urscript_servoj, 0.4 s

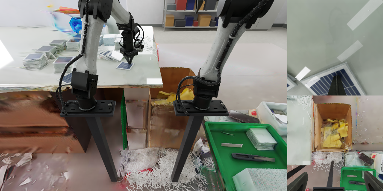R joints -12 77 100 -85 -6 -12, 272 -272 1104, 47 -1 -88, 1 -100 1, 92. L joints -20 125 90 -49 -3 26, 409 90 796, 12 1 -99, -71 -69 -9, 0. Camera -413 4 1205, 77 0 -64, 0 -100 0
servoj([-0.2084, 1.3395, 1.7444, -1.4887, -0.0972, -0.2065]) # right
rq_move(5) # right
servoj([-0.3462, 2.1772, 1.5689, -0.8539, -0.0446, 0.4590]) # left
rq_move(255) # left

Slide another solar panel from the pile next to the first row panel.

rq_move(3) # right
servoj([-0.3515, 2.0854, 1.4163, -0.8394, -0.0579, 0.4556]) # left
